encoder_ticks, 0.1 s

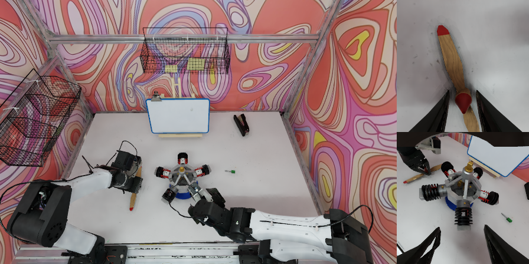R joints 72 62 29 -13 32 16, 175 -65 126, 69 40 -60, 60 -78 18, 74. L joints -16 87 39 -25 0 -1, 278 225 19, 29 -8 -95, -26 -97 1, 43. Camera -124 -58 881, 64 0 -77, -1 -100 0
2863,2751,2374,1904,2417,2225,74,1864,3043,2496,1768,2051,2033,43

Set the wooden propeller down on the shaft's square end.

2863,2751,2374,1904,2417,2225,75,1864,3043,2496,1768,2051,2033,39
